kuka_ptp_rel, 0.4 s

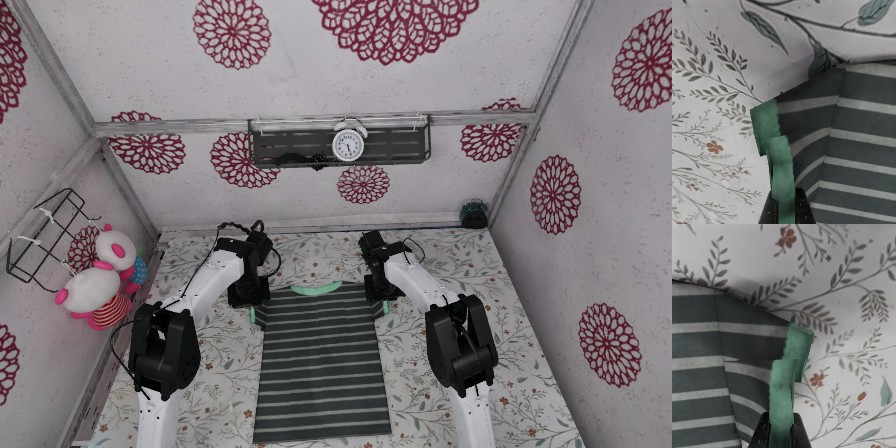R joints 19 127 105 -58 9 18, 448 -178 55, 21 -10 -97, 0 -99 10, 11. L joints -18 131 114 -72 -7 -30, 430 186 62, 6 12 -99, 21 -97 -10, 11. Camera -61 -44 887, 69 -1 -72, -3 -100 -2

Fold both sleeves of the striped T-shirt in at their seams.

R: PTP_REL {A1 5.34, A2 3.41, A3 5.76, A4 -2.89, A5 2.44, A6 -0.54}
R: GRIP(0.0)
L: PTP_REL {A1 -4.17, A2 5.68, A3 10.24, A4 -4.04, A5 1.00, A6 0.69}
L: GRIP(0.0)
